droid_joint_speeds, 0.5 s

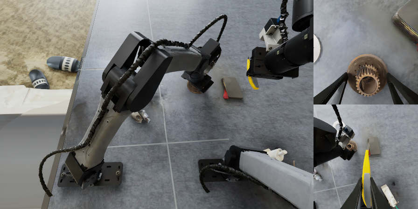R joints -9 64 71 -73 0 0, 238 -271 232, 41 -8 -91, -16 -99 1, 18. L joints -48 135 104 -33 0 0, 367 -185 18, 29 -33 -90, -75 -66 1, 85. Camera -40 29 547, 49 -4 -87, -3 -100 2

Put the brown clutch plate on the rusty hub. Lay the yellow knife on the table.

[0.00, 0.00, 0.00, 0.00, 0.00, 0.00, 1.00, 0.00, 0.01, 0.00, 0.01, 0.00, 0.00, 0.00]
